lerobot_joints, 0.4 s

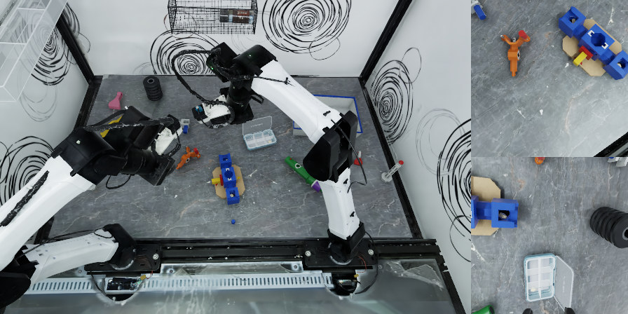R joints 43 122 130 -84 3 -65, 337 0 223, 22 14 -97, 93 28 25, 23. L joints -43 54 64 -70 -6 -4, 172 171 246, 44 -28 -86, -59 -81 -4, 40. Camera -196 20 860, 53 -4 -85, -3 -100 3
{"right_j1.pos": 42.8, "right_j2.pos": 121.7, "right_j3.pos": 130.4, "right_j4.pos": -84.3, "right_j5.pos": 3.0, "right_j6.pos": -64.9, "right_grip.pos": 24, "left_j1.pos": -43.1, "left_j2.pos": 53.7, "left_j3.pos": 64.1, "left_j4.pos": -69.8, "left_j5.pos": -5.8, "left_j6.pos": -3.8, "left_grip.pos": 43}

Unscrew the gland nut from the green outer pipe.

{"right_j1.pos": 40.5, "right_j2.pos": 112.4, "right_j3.pos": 115.1, "right_j4.pos": -70.5, "right_j5.pos": 2.8, "right_j6.pos": -51.1, "right_grip.pos": 29, "left_j1.pos": -53.9, "left_j2.pos": 55.7, "left_j3.pos": 62.7, "left_j4.pos": -60.5, "left_j5.pos": -13.4, "left_j6.pos": 1.6, "left_grip.pos": 37}
